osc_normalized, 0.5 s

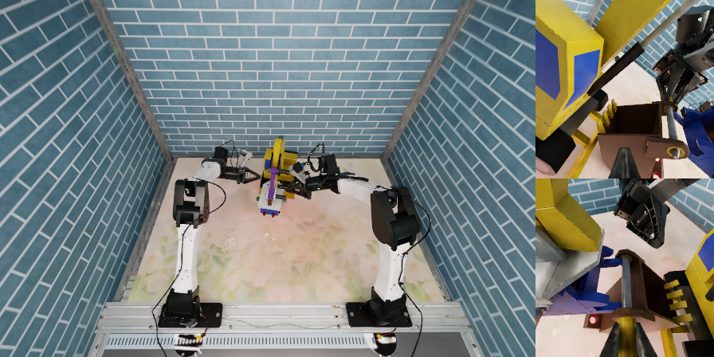R 429 -30 143, 13 89 -43, 98 -18 -9, 15. L 504 97 126, 0 -98 -19, -77 -12 62, 0. Camera -130 62 874, 64 -1 -77, 0 -100 1

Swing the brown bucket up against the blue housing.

[0.005, -0.006, -0.007, -0.003, 0.001, -0.004, 1.00, 0.005, 0.000, 0.003, 0.000, 0.000, 0.000, 1.00]
